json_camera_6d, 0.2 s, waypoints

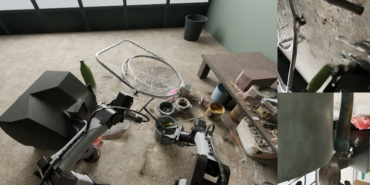R 167 239 753, -81 -2 59, -44 68 -58, 45. L -87 93 713, 2 -2 100, -44 90 3, 34. Camera 884, -2 -68 -73
{"right": {"position": [0.167, 0.239, 0.753], "rotation": [0.388, 0.731, 0.562, -0.444, 0.682, -0.581], "gripper": 0.045}, "left": {"position": [-0.087, 0.093, 0.713], "rotation": [0.900, 0.436, -0.010, -0.435, 0.900, 0.028], "gripper": 0.034}}

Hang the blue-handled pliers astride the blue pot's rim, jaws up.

{"right": {"position": [0.189, 0.237, 0.727], "rotation": [0.395, 0.744, 0.538, -0.437, 0.668, -0.602], "gripper": 0.046}, "left": {"position": [-0.087, 0.093, 0.713], "rotation": [0.900, 0.436, -0.010, -0.435, 0.900, 0.028], "gripper": 0.034}}
